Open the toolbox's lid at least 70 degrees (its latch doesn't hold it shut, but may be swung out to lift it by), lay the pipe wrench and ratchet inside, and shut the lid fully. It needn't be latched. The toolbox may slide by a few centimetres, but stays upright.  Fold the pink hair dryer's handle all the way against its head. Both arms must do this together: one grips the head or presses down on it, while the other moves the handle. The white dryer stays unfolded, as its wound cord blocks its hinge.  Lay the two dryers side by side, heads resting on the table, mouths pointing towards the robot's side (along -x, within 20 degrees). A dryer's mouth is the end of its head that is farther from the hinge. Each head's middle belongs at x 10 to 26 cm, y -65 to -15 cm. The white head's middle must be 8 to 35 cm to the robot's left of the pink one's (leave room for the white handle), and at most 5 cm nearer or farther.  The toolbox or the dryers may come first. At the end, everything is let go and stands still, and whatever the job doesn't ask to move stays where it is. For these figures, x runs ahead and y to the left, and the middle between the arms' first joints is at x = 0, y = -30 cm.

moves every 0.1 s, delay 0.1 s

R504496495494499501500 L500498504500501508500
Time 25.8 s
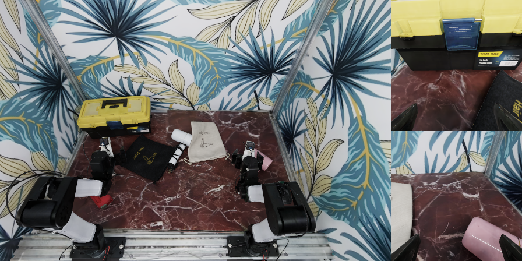C551 R568697378521530593598491481091 L403699380480532593598505519091

R509493490489499502500 L500497508501502516500
R511487487485498503500 L498494512501503523500
R511486487483497504500 L498488516503504527500
R509494485479495504500 L497479520506504529500
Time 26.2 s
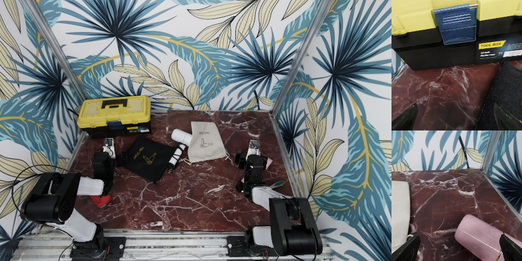C551 R572691375521537591598492481091 L403702380479534592597521515091

R508503481475495504500 L498476521508504530500
R507505479474494504500 L498477520507504531500
R505502479475494504500 L498477519507504531500
R506498478476494505500 L498476519507504531500
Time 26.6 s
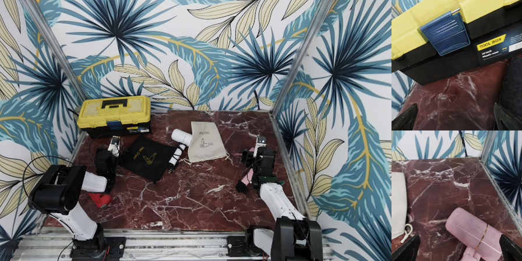C551 R577689371518555581598492484091 L403701385476527593588547509091

R505495477477494505500 L498476519507504530500
R506493477478494505500 L499476519507505530500
R505493476478493505500 L499477518507505530500
R505495476478493505500 L499477518507505530500
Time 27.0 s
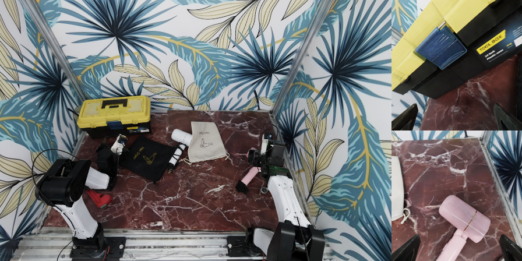C551 R582685366514570570599493488091 L402699390475519595572569505091

R505496476477493505500 L500478518507505530500
R504496476477493505500 L500478518507505530500
R504494475477494506500 L500478518507505530500
R504493475477494506500 L499479517506505530500
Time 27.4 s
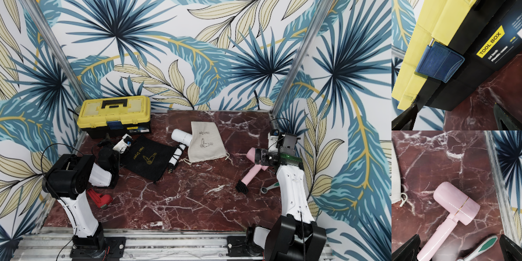C551 R587682361510583555599493492091 L403697394476511596550586502091

R504493474477494506500 L499479517506505530500
R500497479483495505500 L500481512506504522500
R499498479484495505500 L500483511506504521500
R498497479485495505500 L501484510505504519500
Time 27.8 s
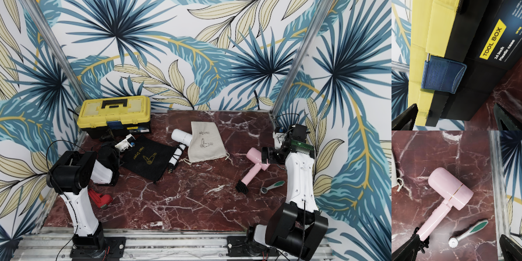C551 R589680357506591540600495495091 L402695398479505598529596501091

R501493483486496505500 L500484512505504518500
R500494487490496504500 L500485509505503514500
R498496487491497504500 L500486508505503512500
R498497487491497504500 L500489507504503511500
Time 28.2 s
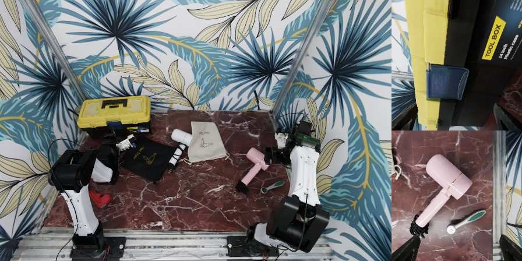C551 R591678354504595531600497498091 L402694400481502598514599501091

R500495489491497504500 L499489508504503511500
R501493490491497504500 L499488509504503512500
R501494489491497503500 L500488509505503512500
R498495490492498503500 L500489507505503509500
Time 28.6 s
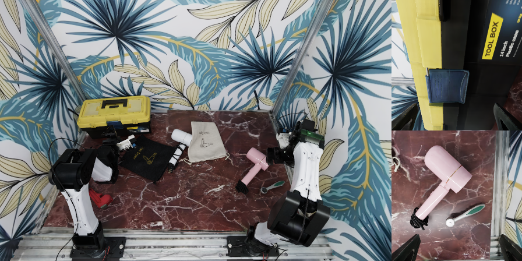C551 R593677352502597525600498499091 L402693402483500599504600501091

R497497490494498503500 L500490505504502506500
R497498492496499502500 L499490503504501503500
R498499494497499502500 L499489503504501502500
R498498496497499501500 L499489503504501501500
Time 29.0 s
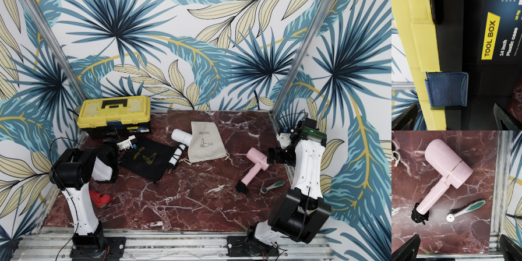C551 R593676351501598522600500500091 L402693402484499599500600501091

R498498496 L499489503504501501500
R498498496 L499489503504501501500
R498498497 L499490503504501501500
R499498497 L499490503504501501500
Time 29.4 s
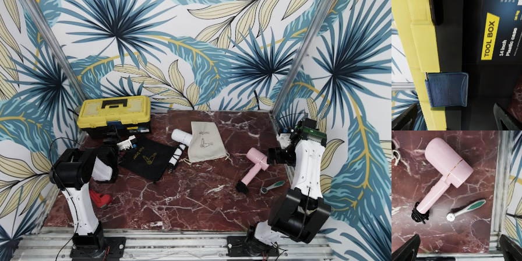C551 R593677350500598521600500500091 L403693402485499599499600501091

R499498497 L499489503504500500500
R499498497 L498489503505500500500
R498498497 L498489503504500500500
R498498497 L498489503504500500500
R499498497 L498490503504500500500
R499499498 L498490503504500500500
R500499498 L498490503504500500500
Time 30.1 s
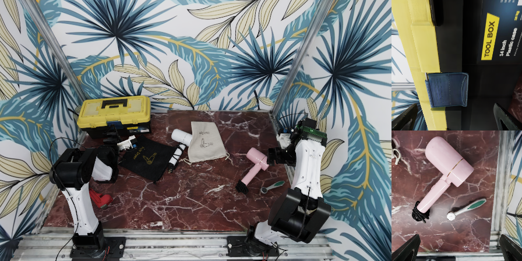C551 R592676350500598520600500500091 L403693402485499599499600501091

R499499498 L498490503504500500500
R500499498 L499490503504500500500
R499498498 L498491502504500500500
R500499498 L499493501503500500500
R499498498 L499495501
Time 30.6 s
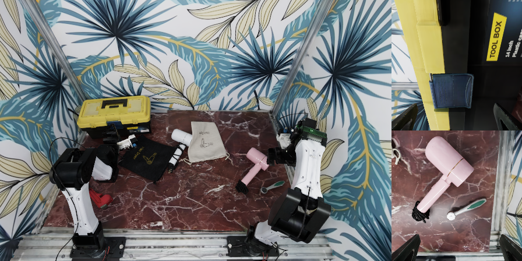C551 R592676350500598520600500500091 L402691403485497599499600503091

R499498499 L499496501
R499498499 L499497501
R500499499 L499497501
R500499498 L499497501
R500499498 L499497501
R499499498 L499497501
R499499498 L499497500
R499499498 L500499500
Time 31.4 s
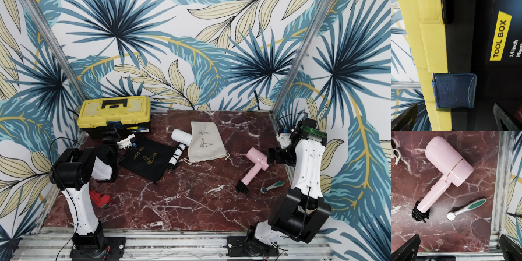C551 R592676350500598520600500500091 L402690403485496599499600504091

R500499498
R500499498
hold
hold
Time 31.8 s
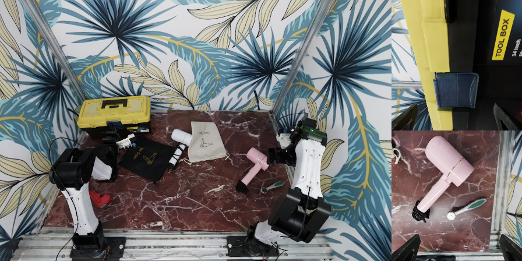C551 R592676350500598520600500500091 L402690403485495599499600505091

L501504506
L500507511498501500500
L499507514
L499506514
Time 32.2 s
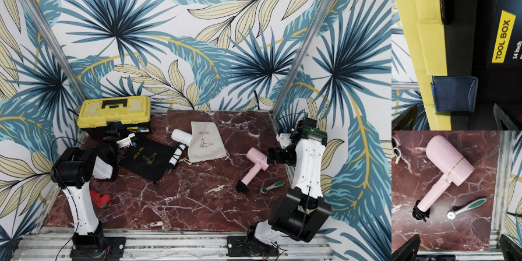C551 R592676350499598519600500500091 L402690405485494599499600506091

L498503512499500500500
L499502510500500500500
L499496508
L499489506500500500500
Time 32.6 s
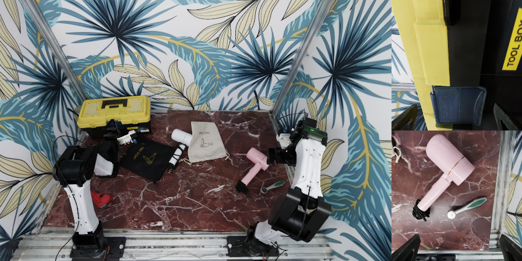C551 R592676350499598519600500500091 L402689409485492599499600508091

L499481504
L499474502
L499470498
L500469496
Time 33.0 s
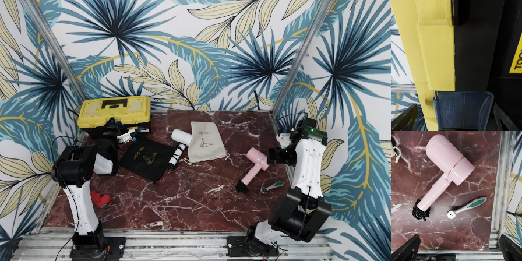C551 R592676350499598519600500500091 L402686410485493599499600507091

L500478492
L501478488
L501476483504499501500
L502474481505499500500
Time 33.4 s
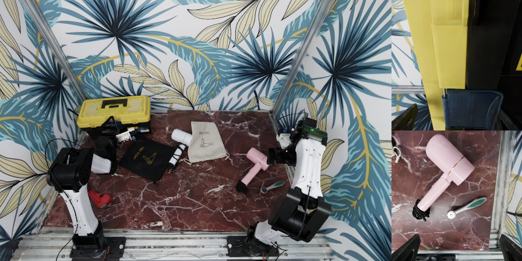C551 R592676350499598519600500500091 L402685408486497599499600503091

L502473481505499500495
L502472481504499500495
L502472482504499500490
L502472482504499500490
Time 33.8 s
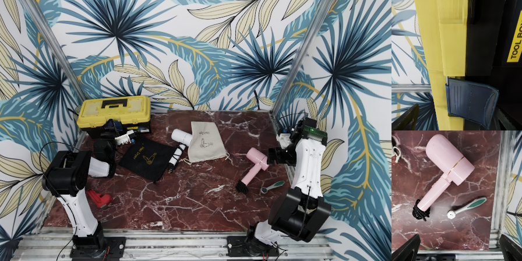C551 R592676350499598519600500500091 L402685403486500599499600500084

L502474485502499500490
L502476487501499500490
L501482490501499499490
L501488493502499499490
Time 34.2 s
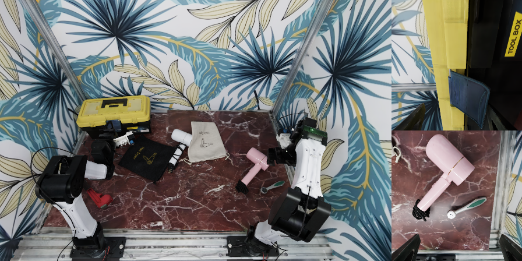C551 R592676350499598519600500500091 L402683400486502599499600497069

L501493494502499499490
L501495495502499499490
L501497496502499499490
L501498496502499499490
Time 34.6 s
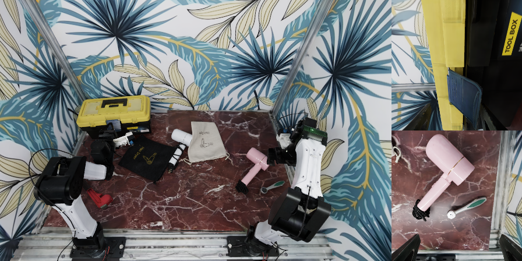C551 R592676350499598519600500500091 L402684400486504599499600496055

L501500497502499499490
L501500497502499499493
L501498496
L501496496
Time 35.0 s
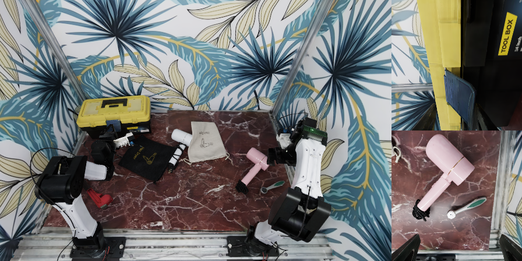C551 R592676350499598519600500500091 L402685400486504599499600496045

L501495496
L501495496
L501495496
L501496496
L501496496
L501496496
L501495496
L501496496
L501496497
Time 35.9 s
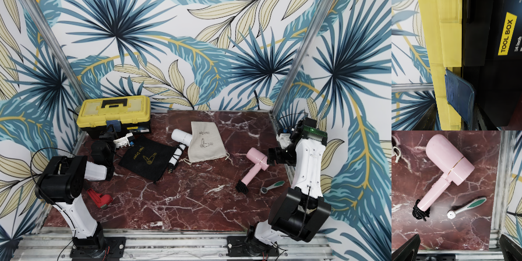C551 R592676350499598519600500500091 L402685399486504599499600496045

L501495498
L501495498
L501486496502499499482
L501476495502499499482
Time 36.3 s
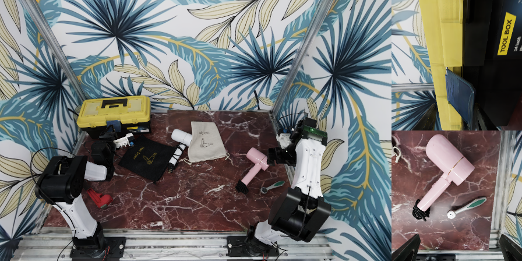C551 R592676350500598519600500500091 L402685399486504599499600496037

L501467496502499499475
L501459497502499499484
L501463499503499499488
L501467501503499499500
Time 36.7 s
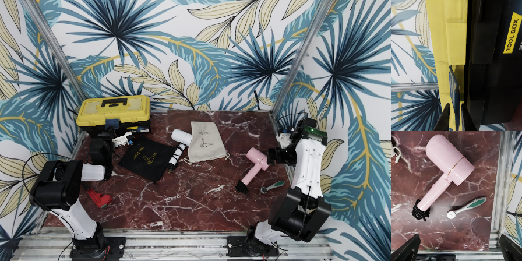C551 R592676350500598519600500500091 L402680398486506599499600494011

L501474501504499499489
L501476501504499499491
L501477501505499500494
L501479500504499501494
